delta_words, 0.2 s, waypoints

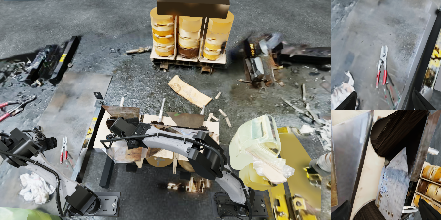R -178 796 411, -24 77 58, -13 -62 77, 91. L -724 1014 456, -22 78 59, 95 1 33, 73. Camera 889, -2 83 56, 100 3 0

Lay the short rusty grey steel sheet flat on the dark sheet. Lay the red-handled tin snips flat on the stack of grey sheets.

R left 24 down 19 near 33 tipnear 14 ccw 3 tipleft 4 open 1 L left 10 down 49 away 1 tipaway 1 tipright 1 close 6
